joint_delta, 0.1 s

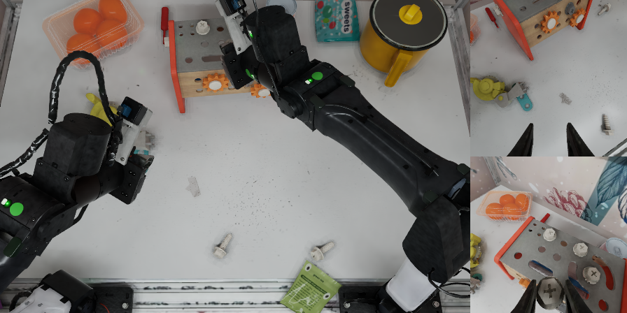R joints 36 106 91 -18 3 -1, 450 10 237, 70 45 -56, 56 -83 3, 28. L joints -29 57 58 -51 1 0, 238 165 228, 53 -33 -78, -51 -86 1, 33. Camera 12 10 876, 33 -1 -94, 0 -100 1

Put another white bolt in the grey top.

R491526536527487512472 L500500500500500500499
